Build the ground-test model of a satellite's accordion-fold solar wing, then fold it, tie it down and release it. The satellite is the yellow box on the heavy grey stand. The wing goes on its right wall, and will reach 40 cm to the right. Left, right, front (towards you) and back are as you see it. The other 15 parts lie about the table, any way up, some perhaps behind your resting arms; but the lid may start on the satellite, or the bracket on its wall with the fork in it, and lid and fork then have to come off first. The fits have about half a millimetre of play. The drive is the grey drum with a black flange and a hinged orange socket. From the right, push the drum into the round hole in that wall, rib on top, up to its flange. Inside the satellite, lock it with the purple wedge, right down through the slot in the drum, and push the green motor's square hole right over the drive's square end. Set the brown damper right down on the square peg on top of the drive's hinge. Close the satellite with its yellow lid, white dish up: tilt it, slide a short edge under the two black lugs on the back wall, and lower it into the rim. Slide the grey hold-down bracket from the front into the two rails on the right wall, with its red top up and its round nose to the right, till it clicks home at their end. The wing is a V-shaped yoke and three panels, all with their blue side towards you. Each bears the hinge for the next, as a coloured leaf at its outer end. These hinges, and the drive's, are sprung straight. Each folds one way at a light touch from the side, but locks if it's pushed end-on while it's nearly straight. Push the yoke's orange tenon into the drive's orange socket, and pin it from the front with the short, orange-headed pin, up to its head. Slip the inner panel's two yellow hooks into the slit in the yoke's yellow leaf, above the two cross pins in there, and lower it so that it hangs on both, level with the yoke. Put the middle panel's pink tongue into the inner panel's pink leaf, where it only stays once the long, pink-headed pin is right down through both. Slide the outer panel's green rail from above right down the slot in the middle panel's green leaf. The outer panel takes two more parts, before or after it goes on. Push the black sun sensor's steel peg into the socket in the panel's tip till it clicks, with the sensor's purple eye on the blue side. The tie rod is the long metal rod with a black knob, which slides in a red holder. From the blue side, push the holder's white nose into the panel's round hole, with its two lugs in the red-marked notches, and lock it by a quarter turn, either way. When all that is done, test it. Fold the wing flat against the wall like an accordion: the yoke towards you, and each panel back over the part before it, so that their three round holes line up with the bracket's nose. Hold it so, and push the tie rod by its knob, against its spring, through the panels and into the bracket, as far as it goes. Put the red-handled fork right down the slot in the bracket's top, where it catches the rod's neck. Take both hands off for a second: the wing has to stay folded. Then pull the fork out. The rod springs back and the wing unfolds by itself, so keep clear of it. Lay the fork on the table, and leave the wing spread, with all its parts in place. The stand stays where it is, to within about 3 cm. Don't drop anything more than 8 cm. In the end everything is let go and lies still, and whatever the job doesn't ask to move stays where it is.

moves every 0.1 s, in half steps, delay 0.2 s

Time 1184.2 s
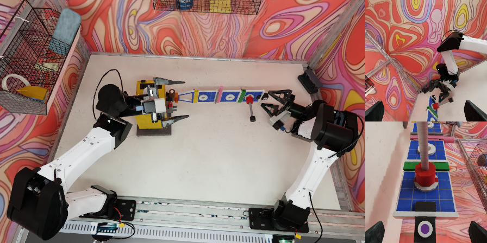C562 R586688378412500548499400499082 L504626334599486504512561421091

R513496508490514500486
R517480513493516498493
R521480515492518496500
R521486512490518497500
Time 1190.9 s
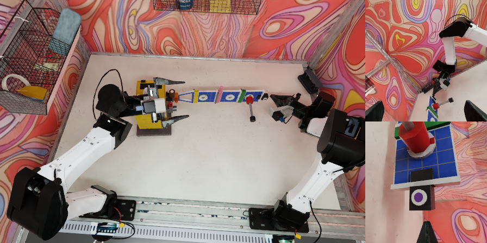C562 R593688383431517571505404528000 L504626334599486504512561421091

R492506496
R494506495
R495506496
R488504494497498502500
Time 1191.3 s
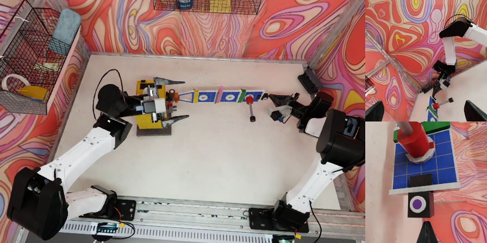C562 R592688383431516571505404527000 L504626334599486504512561421091

R480504490498494504500
R476504488496492505500
R478506487496492505500
R478506487496492505500
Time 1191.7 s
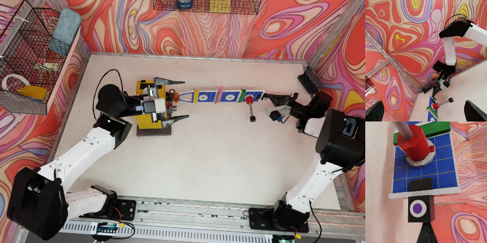C562 R591688383431516570505404527000 L504626334599486504512561421091

R478506487496492505500
R478506487496492505500
R479506485496492505500
R481506487496492505500
R479506488496492505500
R488506491496494505500
R494506492495496504500
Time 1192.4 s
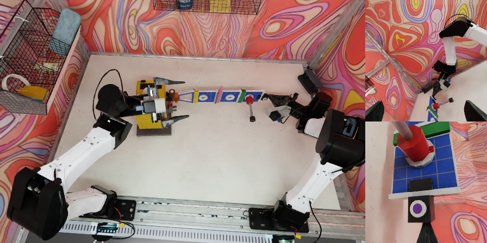C562 R591688383431516571505404527000 L504626334599486504512561421091

R498506494497498502500
R504506495497500502500
R510506497497502502500
R513508498497504502500
R513506498
R513506498
R513506498
R513508498
R513506498
R510506497
R509506498
R509508498
R509506498
R509506498
R510506497
R510506497
R510506497
R509506498
R509506498
R507506500
R518502491 L497498520492494503460
R531498485500500500500 L494496539486486505460
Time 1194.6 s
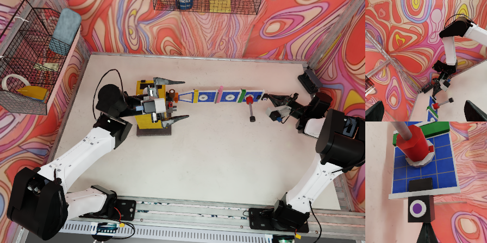C562 R591688383431516571506404528000 L504626334599486504512561421091

R547492470498500501500 L490492567478476507467
R559484459497502500500 L487492587472468506487
R525464474486508505500 L482502597466464508493
R486450491476512511500 L478512601460460510500
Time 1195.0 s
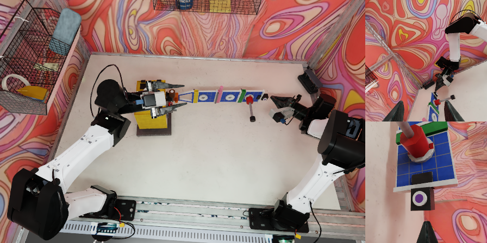C562 R595688380431516570507405529000 L503624339599488511516557419043

R457444502463516517500 L472516600458460511500
R449448505454522522500 L467518597458458511500
R456458500448530524500 L462524593458458511500
R463462497443536524500 L458528588456458510500
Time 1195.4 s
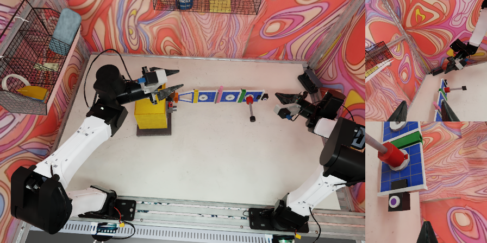C562 R593677378432519571512407535000 L499623353595495530529545416039

R466476491445540526500 L452530580457460512500
R469488485445542526500 L447530576457460512500
R474512482446544528500 L444534569459460512500
R476530481446546528500 L440538564459460512500
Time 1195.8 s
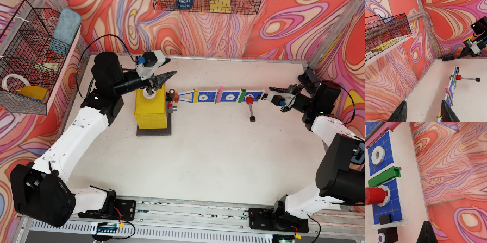C562 R583666376438526574526418551000 L493625366587507549545531416039

R479542478450546527500 L436540555458460514500
R483540477453548524500 L432540550459460515500
R489534476458550524500 L429538542461460514500
R492528476462552523500 L428540533461460514500
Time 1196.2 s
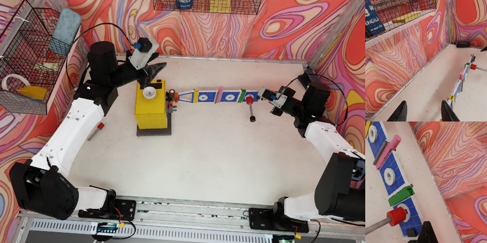C562 R575668372445537575544436563000 L484628375575522563560520422039

R498528474465554523500 L423542527460460517500
R503530470468556524500 L421542521460460517500
R509530468471558524500 L419542512460460517500
R511528467473558525500 L416544504460460517500
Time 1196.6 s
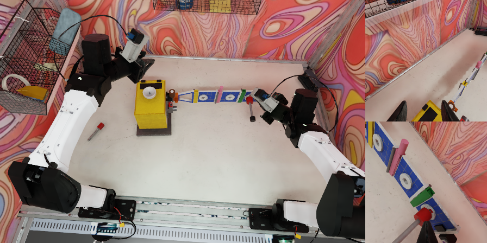C562 R569671366455545577563454563000 L473632380559538571573513433039

R514526465476560525500 L415542496460462520500
R517526465479560525500 L413540490460462520500
R522526462482560526500 L416548487459466522500
R526524464485562526500 L419560485458468524500
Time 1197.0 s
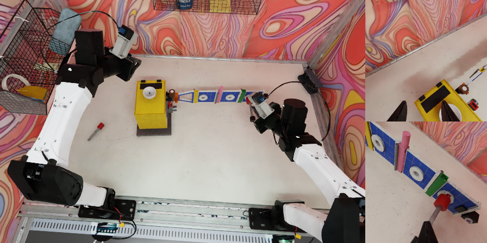C562 R566675358467550580580470552000 L461636381541555573584509446039

R530522463489560526500 L430580492455476523500
R532520466492560526500 L439592495453482524500
R532514476494550519500 L456578498463488520500
R533512481497546517500 L459578495465494521500
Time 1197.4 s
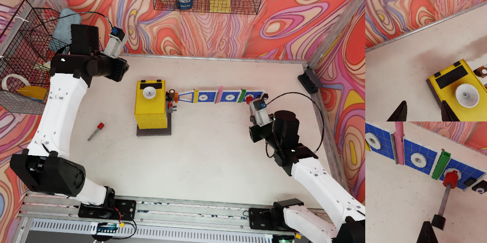C562 R566678350478553582593486534000 L449643380523572565590510458039

R533510481500546517500 L459574495465496521500
R530510483502538513500 L463560500471498519500
R529508486503536510500 L460568497469498518500
R531504487503534510500 L460574490465500521500
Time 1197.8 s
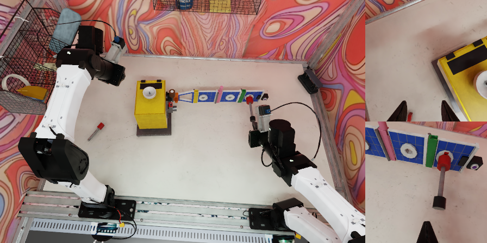C562 R567681345487554583598496517000 L443655380513585552591510460039

R526502491503530508500 L466558491470500517500
R525500497502522503500 L463564487466500518500
R522498503503518500500 L460570482463502520500
R519498506503514498500 L465556483469502515500
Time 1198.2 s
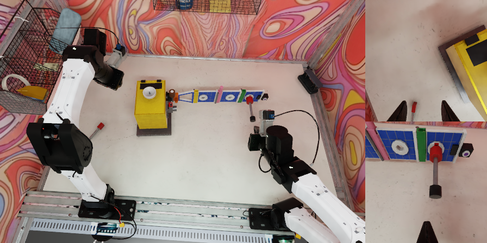C562 R569682342493553584600503506000 L438665380505592538591512460039

R518498507502510496500 L461564477463502517500
R515498507504510495500 L457564472459504518500
R515498507504508495500 L451572467453506520500
R515496507504508495500 L449580458448506521500
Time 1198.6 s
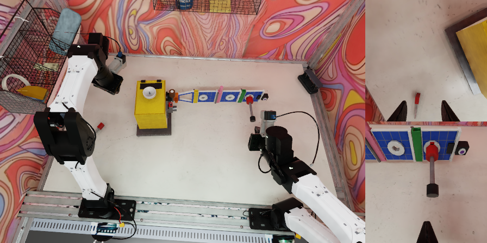C562 R569682341495553585600504503000 L433674378498597523590512458039

R515496507504508495500 L449576448443508520500
R513494508504508495500 L451568444443510520500
R513494508504508495500 L450560442446510518500
R513494508504508495500 L452554438447510516500
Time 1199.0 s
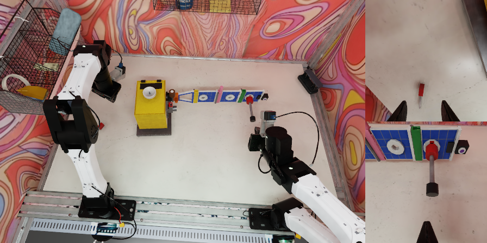C562 R569683341495553584600504503000 L426686375489599501588510454039

R513494508504508495500 L465536449458508511500
R513494508504508495500 L468530454464508509500
R510494507503506498500 L472526459469508508500
R508494507 L472526459470508507500
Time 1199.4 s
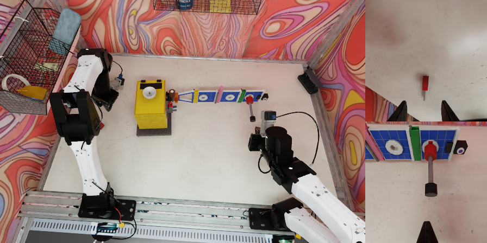C562 R570683341497553585600503502000 L420694369482597482586507449039

R502494506 L480524463474506505500
R502494506 L486528461474506505500
R502492506 L489528461474504502500
R502494506 L490530460474504502500
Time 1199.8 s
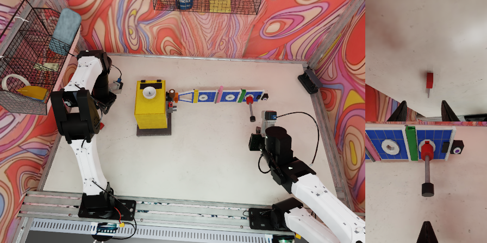C562 R571683341499553585600502500000 L416696367478595477584507447039

R502492506 L490530463473504500500
R502494506 L490530463474504499500
R502492506 L490528463474502499500
R502492506 L491526464476502501500
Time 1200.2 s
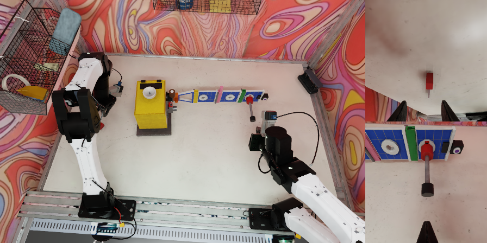C562 R571683341499553585600502500000 L415699366477593473584505446039

R502492506 L493520468478502501500
R502492506 L496516468480502500500
R502492506 L497512470480502500500
R502494506 L497512470482502499500
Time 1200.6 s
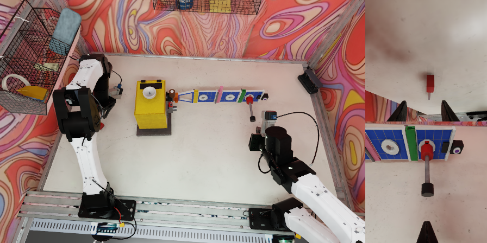C562 R571683341499553585600502500000 L414701365477593470584504445039

R499492506 L497512470482502499500
R498494504 L497512470482502499500
R500494503 L499510471482502499500
R500494503 L499510471483502500500
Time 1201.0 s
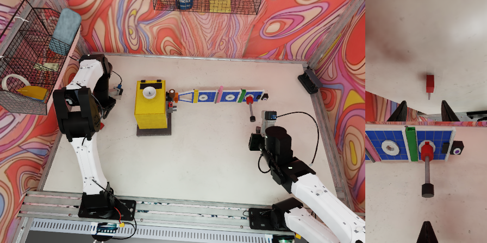C562 R571683342499553585600502500000 L414701365477592470584503445039

R501494504 L498510474484502499500
R500494503 L499506476486500501500
R500494503 L499506478487500499500
R500494503 L499506478487500499500
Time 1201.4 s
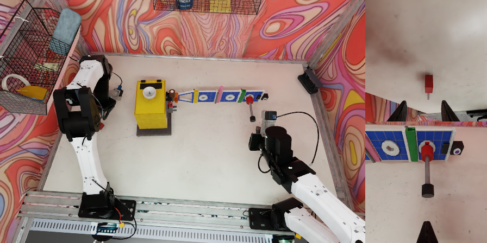C562 R571683342499553585600502500000 L414702364477592468583502445039

R500494503 L499506478487500499500
R500494503 L499506478487500499500
R500494503 L499506478487500499500
R500494503 L499504481488500501500
R500494503 L499502486493500500500
R500494503 L500500493
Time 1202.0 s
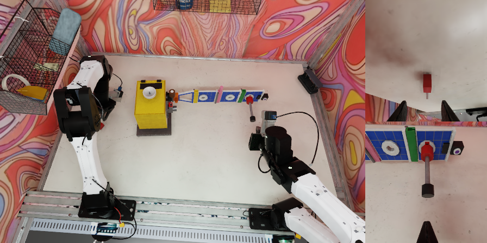C562 R571683342499553585600502500000 L414702362477591465583500445039

R500494503 L499498496
R500494503
R500494503
R502494503
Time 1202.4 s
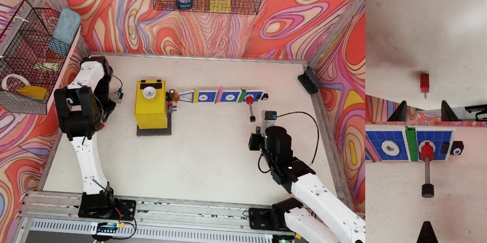C562 R571683342499553585600502500000 L414703361477590463583499445039

R502494503
R500494503
R500496503
R500496503 L498508497
R500496503 L495520494497500500500
R500496503 L494528492
L492530499
L494528505506500501500
R500496500 L494522509508500501500
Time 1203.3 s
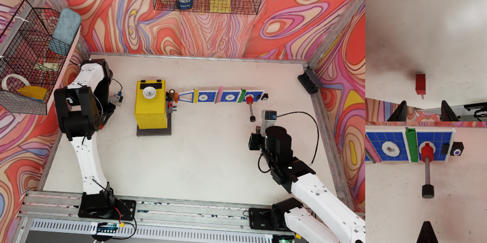C562 R571682342498553585600502500000 L413705358477588459584497445039

R501496502 L495520514510500500500
L496516511510500500500
L496514511510500500500
L496512511508500501500
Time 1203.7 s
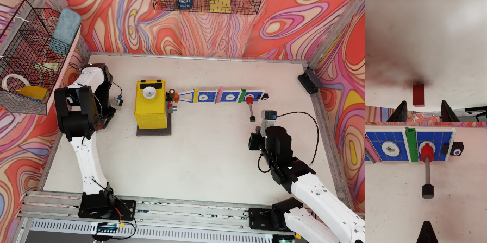C562 R571682342498553585600502500000 L413709356477588459584496446039

R500496500 L497510512510500500500
R500496500 L495508514510500500500
L497504512508500501500
R498496501 L498500514510502500500
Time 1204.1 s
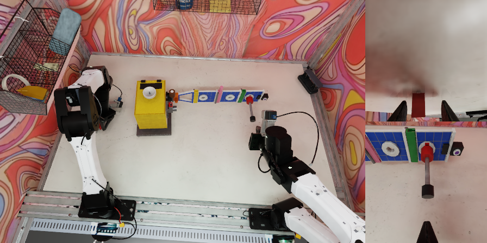C562 R571682342499553585600502500000 L412711355477588459584496446039

L499498516508502501500
L501496514508502501500
L501496514508502501500
L501496514508502501500
